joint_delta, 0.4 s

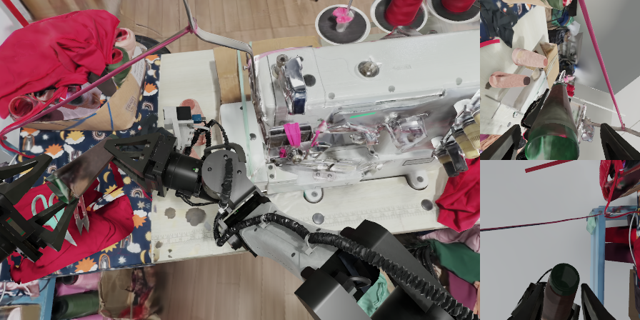R joints 43 115 59 67 -32 101, 327 237 221, 25 95 16, -4 18 -98, 38. L joints 56 73 61 -57 70 -34, 266 298 250, 85 -43 -31, 36 4 93, 80. Camera 133 36 649, 40 2 -92, 2 -100 -1

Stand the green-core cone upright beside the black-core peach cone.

R483426456324480293462 L533537557383505600501
